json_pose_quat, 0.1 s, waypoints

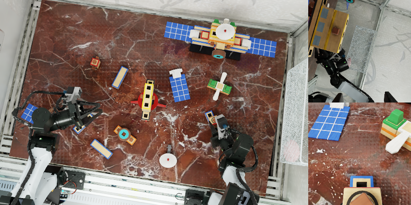R 311 -279 45, 75 44 -50, 51 -86 0, 31. L 270 159 238, 44 -89 -5, 30 10 95, 39. Camera 126 -62 1361, 17 3 -98, 15 -99 0
{"right": {"position": [0.311, -0.279, 0.045], "rotation": [0.132, -0.835, -0.226, -0.484], "gripper": 0.031}, "left": {"position": [0.270, 0.159, 0.238], "rotation": [0.689, 0.668, 0.276, 0.047], "gripper": 0.039}}

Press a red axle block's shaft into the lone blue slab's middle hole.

{"right": {"position": [0.310, -0.278, 0.040], "rotation": [0.128, -0.833, -0.229, -0.488], "gripper": 0.000}, "left": {"rotation": [0.690, 0.669, 0.273, 0.049]}}
